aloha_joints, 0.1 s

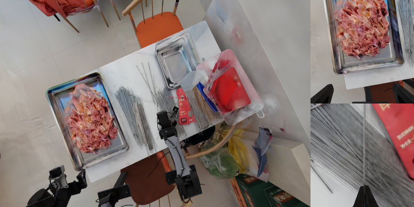R joints 3 108 70 -38 14 45, 384 -249 46, 23 -22 -95, -70 -72 0, 2. L joints 12 77 99 -85 7 11, 275 271 314, 44 -1 -90, -1 -100 1, 92. Camera 454 -176 1031, 5 -2 -100, -27 -96 0
[0.211, 1.348, 1.720, -1.480, 0.117, 0.191, 1.00, 0.045, 1.877, 1.215, -0.670, 0.247, 0.780, 0.02]

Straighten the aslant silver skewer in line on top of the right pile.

[0.211, 1.348, 1.720, -1.480, 0.117, 0.191, 1.00, 0.044, 1.860, 1.220, -0.678, 0.258, 0.778, 0.00]
